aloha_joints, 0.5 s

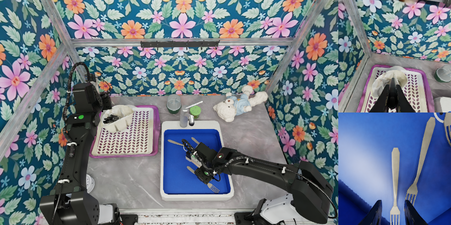R joints 51 84 53 -44 1 5, 187 -78 67, 16 17 -97, 72 -69 -1, 33. L joints 7 79 81 -26 2 -3, 433 353 339, 90 8 -43, 12 -99 6, 10. Camera -109 70 892, 63 0 -78, -1 -100 -1
[0.128, 1.386, 1.406, -0.460, 0.031, -0.055, 0.11, 0.895, 1.468, 0.918, -0.762, 0.016, 0.083, 0.35]

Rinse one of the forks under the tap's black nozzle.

[0.130, 1.511, 1.376, -0.444, 0.041, -0.050, 0.00, 0.892, 1.519, 0.861, -0.642, 0.022, 0.078, 0.36]
